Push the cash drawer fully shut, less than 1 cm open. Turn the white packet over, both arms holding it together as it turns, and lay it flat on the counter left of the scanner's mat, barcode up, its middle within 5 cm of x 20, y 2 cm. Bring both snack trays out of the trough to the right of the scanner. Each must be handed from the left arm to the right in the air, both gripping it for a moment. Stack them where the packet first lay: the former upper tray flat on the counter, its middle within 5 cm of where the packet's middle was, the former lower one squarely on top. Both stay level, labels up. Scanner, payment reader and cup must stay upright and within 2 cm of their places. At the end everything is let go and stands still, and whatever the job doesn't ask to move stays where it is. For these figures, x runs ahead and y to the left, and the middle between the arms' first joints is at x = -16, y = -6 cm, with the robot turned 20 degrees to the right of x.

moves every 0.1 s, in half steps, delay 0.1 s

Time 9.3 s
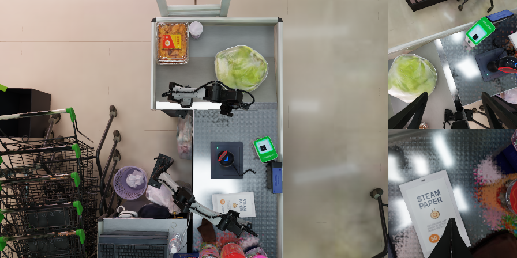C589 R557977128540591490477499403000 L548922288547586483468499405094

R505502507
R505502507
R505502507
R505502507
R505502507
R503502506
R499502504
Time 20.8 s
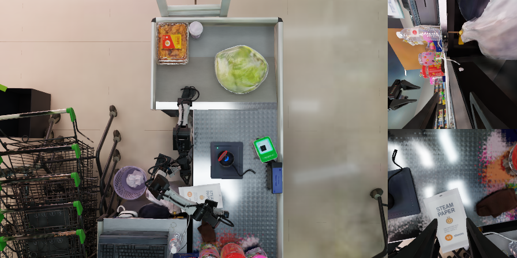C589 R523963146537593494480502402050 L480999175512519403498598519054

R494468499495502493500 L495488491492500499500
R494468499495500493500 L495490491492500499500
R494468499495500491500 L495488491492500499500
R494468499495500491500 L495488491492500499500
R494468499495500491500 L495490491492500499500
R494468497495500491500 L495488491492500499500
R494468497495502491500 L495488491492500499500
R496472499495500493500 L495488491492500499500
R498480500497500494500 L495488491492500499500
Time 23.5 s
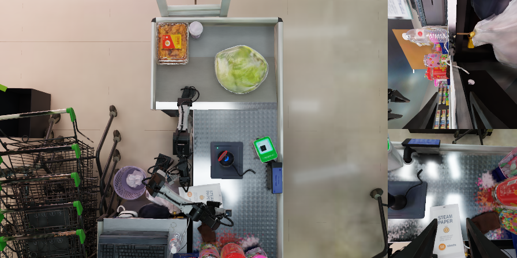C589 R534943150562578500507494400050 L479997161512506401499600506054

R590396555472432439500 L505504475
R584398555469432437500 L503510490
R578400558467432436500 L501512496
R568406559463434436504 L502518500506504499460
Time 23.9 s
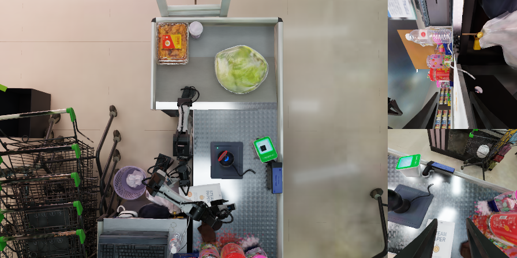C589 R543932156577562513532479408050 L479996158512503401500600503054

R563408562463434434500 L504518499506504499460
R553416566461436433500 L504518499506504499465
R545422569461436433500 L502514500504504499485
R536436572459438435500 L502510500504504499495
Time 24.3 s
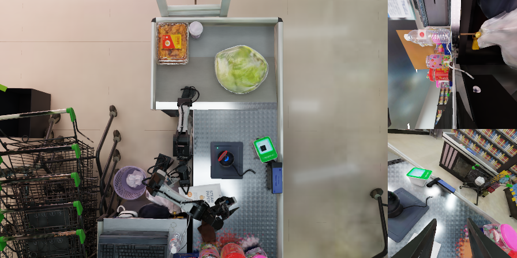C589 R550921163586543527546455424054 L479997158512504401500600504004

R526446573459440435500 L502508500
R516454575459442435500 L510478503500504500500
R506456576459442435500 L517448506496504501497
R498458577457442431500 L526408511494504499497
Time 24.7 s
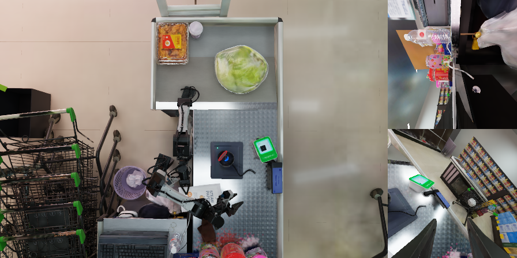C589 R553916171586526543548431446054 L479997158512504401500600504003

R492460576457444431500 L535370518492506499497
R484468577457446431505 L542326525490510499497
R478474576457446431505 L543310535490512499497
R474480574457450433500 L542326561496520499497
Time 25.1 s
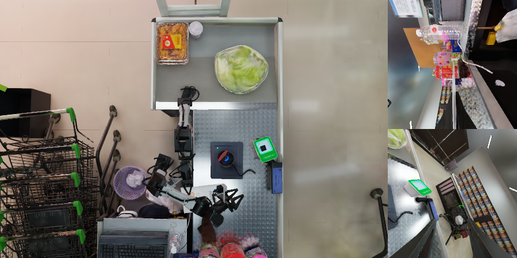C589 R552912180580511559535411470058 L486975161512498401500600498003

R471484570459452435500 L539352582504524499497
R472490560464458444500 L537388610510532499497
R475494552469464452500 L531410629512536500497
R481502541477472465500 L526428646514542500497
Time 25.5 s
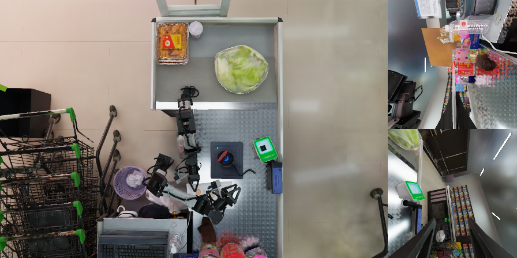C589 R549908187569503572513401491058 L496950175505494400501600494003

R486510534482478474500 L519436655514546502497
R493516525490484485500 L511440660514550502497
R496520519495488493500 L506446663517552504497
R500522514497492496500 L497452660519552506497
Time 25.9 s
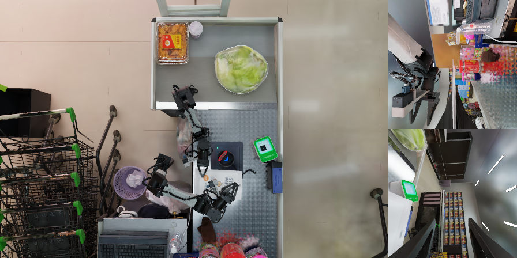C589 R547907190565501576503400498058 L506933198492493401504600492003

R502524514498492498500 L491460657521552509497
R502524512500494500500 L481454646520548511497
R502524512500494500500 L478438636518544512497
R502524512500494502500 L471426617512538511497
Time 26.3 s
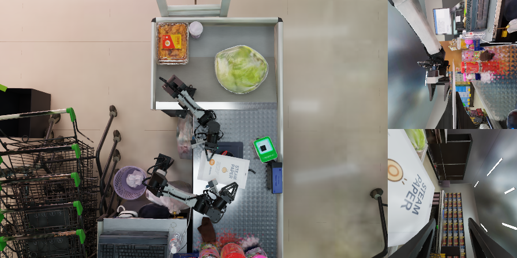C589 R547907190564500577502400499058 L512923220479497402504600497003

R502522512500494502500 L465428602512532511497
R504522512500494502500 L462446580510526513497
R504522512500494502500 L463448570507520509497
R504524512503494504500 L465468553508516511497
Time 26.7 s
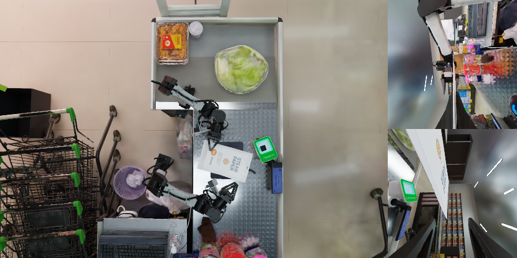C589 R547907190564500577501400499058 L513911232472499404505600497003

R504522512503494504500 L469480542508514513497
R504524512503494504500 L472492530508512513497
R504524512503494504500 L473496524506510511497
R504524512503494504500 L474496520505508509497
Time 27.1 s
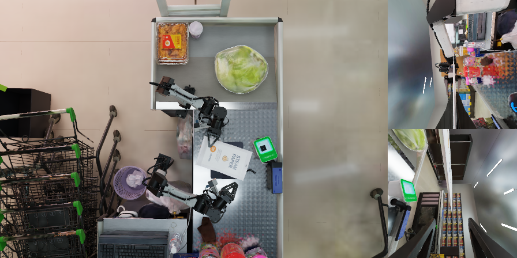C589 R547907190564500577501400500058 L512909235469499405502600499003

R504524512503494504500 L476496519503506508497
R504524512503494504500 L478496519503506508497
R504524512503494504500 L478496519503506508497
R504526512503494506500 L478496517503504508497
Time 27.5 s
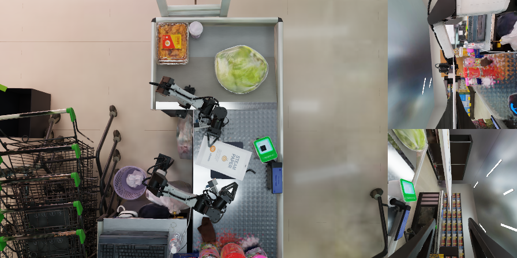C589 R547906190564500577500400500058 L512909235468499405502600499003

R504526512503494506500 L480498517503504508497
R504526512503494506500 L480498517503504508497
R504526512503494506500 L480498517503504508497
R504526512503496506500 L480498517503504508497
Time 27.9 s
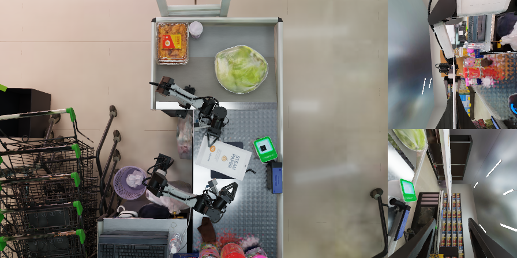C589 R547906190564500577500400500058 L512909235468499405501600499003

R504526512503496506500 L480498517503504508497
R503524510503496506500 L480498517503504506497
R505520505 L480500517503504506497
R505518505 L480500517503504508497
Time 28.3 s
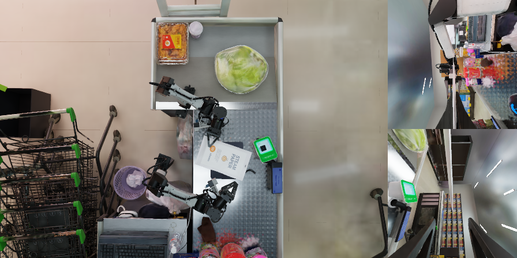C589 R547907191563500577501400500058 L512909235468499405501600499003

R505518505 L480500517503504508497
R505518505 L480500517503504508497
R505518505 L480502517505504507497
R505518505 L480502517505504507497
R505518505 L480502517505504507497
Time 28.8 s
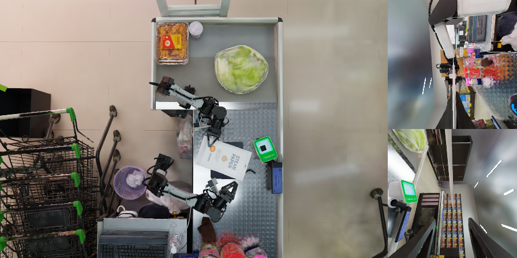C589 R547907191563500578501400500058 L512909235468499405501600499003

R504518501 L480498517503504506497
R504514499 L480496517503504506497
R504512497 L480496517503504506497
R504512497 L480496517503504506497
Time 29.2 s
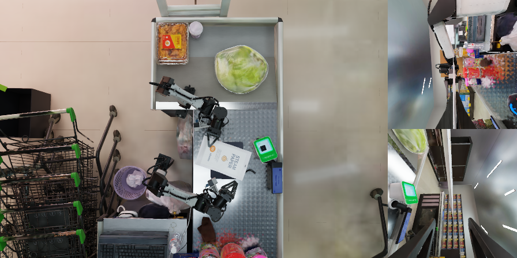C589 R546908192562500578502400499058 L512909235468500405501600499003

R506512497 L480496517503504506497
R507512519500488502500 L480496517503504506497
R507510539500476502500 L480496517503504506497
R510508557500466502500 L480496517503504506497
R510498561500462498500 L482496517503504506497
R505488556499464496500 L485498510503504506497
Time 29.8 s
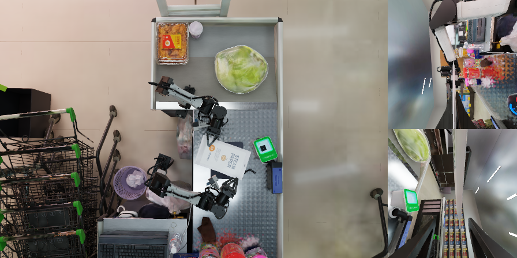C589 R548911200551501586504400499058 L510908236467500405501600499003

R502486548500466498500 L493502505503502506497
R503486534499474496500 L498502502503502506497
R503486522500482498500
R501490510500490498500
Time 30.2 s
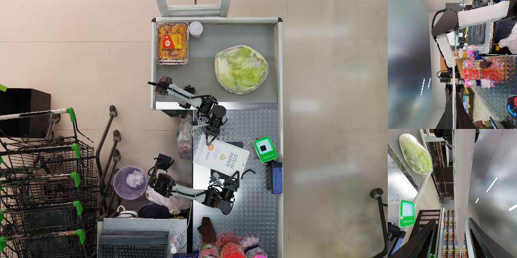C589 R548910207537500593503400499058 L509909237467500406500600500003

R504490503
R506490499500498498460
R506490499500498498460
R508490499500498498461
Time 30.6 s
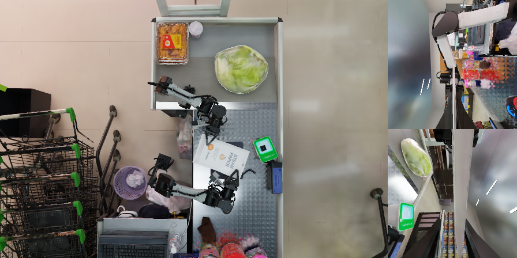C589 R547910207536500593503400499019 L509908237466500406499600500003

R508490499500498498481
R508492499500500500495
R508494499
R508494499
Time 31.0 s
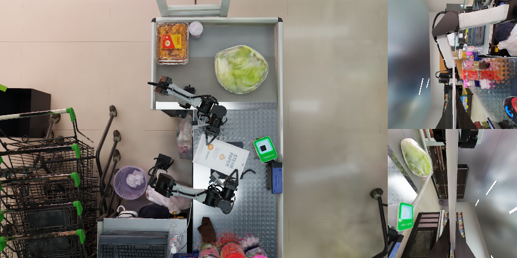C589 R547910207535500594502400499003 L509909237466500406497600501003

R508494499
R508502499503500508498 L500492500501500506497
R508508499506500515498 L500486500504500514497
R506526499513500535498 L504470497512500533497
R502542500519500552498 L506458497519500550497
R494566503528500575498 L515446494526500571497
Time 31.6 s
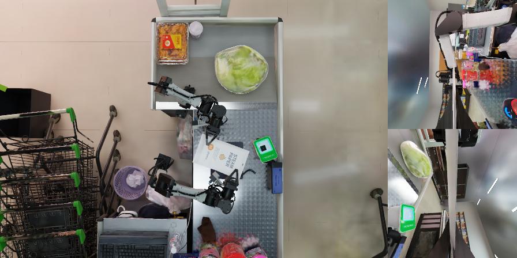C589 R547911207535500594513401495002 L509904237466500406486599505003

R485580506532500589498 L521440491531500585497
R473578510535500594499 L531434488533500593497
R464566515535500596499 L536430485533500593497
R452550519535500594499 L540434485533500593497
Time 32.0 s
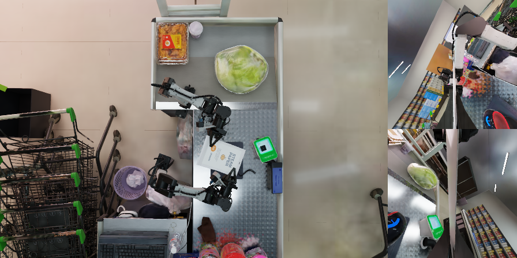C589 R544924208535501594557420479002 L515896235466500406443579521003

R444540522535500592499 L546434484532500591497
R439532524537500594499 L554444481533500593497
R435526527537500594499 L560454480533498593497
R433516529537500594499 L564466477535498592498
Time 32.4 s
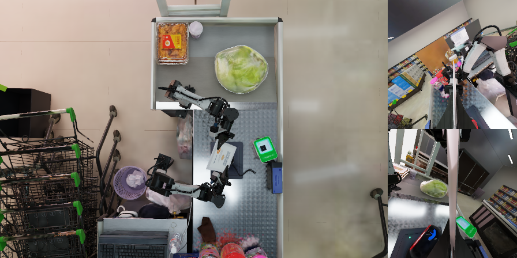C589 R534931212536501593586462467002 L524889232465500406413538532002

R429506530537498594499 L566472477535498592498
R429494530537498596499 L570484477535498592498
R427488530537498598499 L571496476535496594498
R429480530538498600499 L573512476535496596498
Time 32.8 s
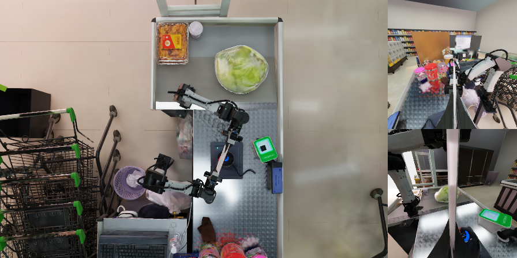C589 R523932216535501594593511465001 L534886228465501407407488535002

R431472527538500602499 L573524476535496598498
R437462525538500604499 L573536476538496600498
R440454522538500606499 L571546474538496602498
R448446519539502608499 L566560477538498604497
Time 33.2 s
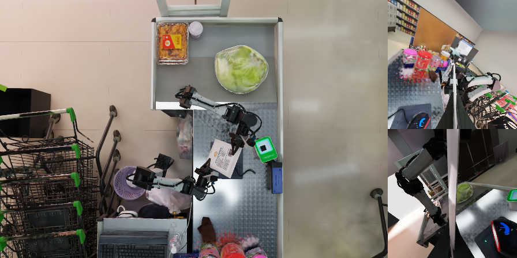C589 R513926220534500594577557472001 L544889224465501406424441528003

R454442516539502610499 L562572478538498604497
R465436513539502610499 L552582481538498606497
R473430510539502612499 L546590484538496606497
R484434504536502602499 L537586487535498596497
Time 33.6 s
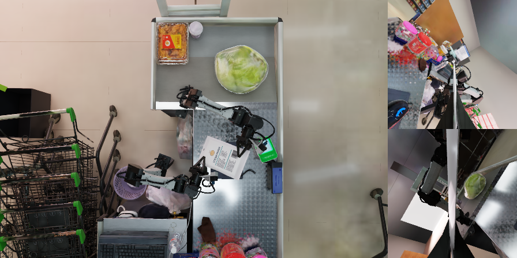C589 R506917223533500594541590486001 L551898222466501406460409514003

R490440501532502591499 L525578489532498587497
R498454498523504570499 L517562490523500566497
R500466498519504554499 L509550491517500550497
R502478498513504537499 L507534491510500533497
